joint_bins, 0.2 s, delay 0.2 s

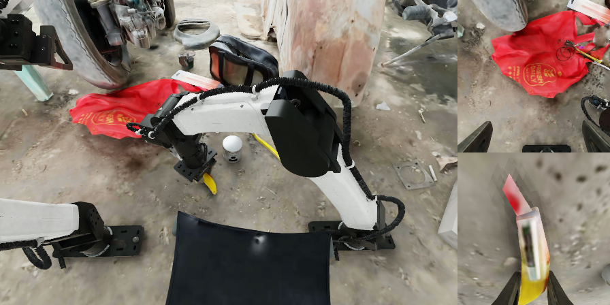R joints 66 134 108 -73 2 17, 170 63 19, -4 -16 -99, 76 -64 8, 28. L joints 13 76 98 -85 6 11, 268 352 312, 47 -1 -88, 0 -100 1, 94. Camera -94 4 560, 53 -2 -84, -2 -100 1

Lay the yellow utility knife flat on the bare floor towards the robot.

127 125 127 126 128 127 110 128 128 128 128 128 128 255
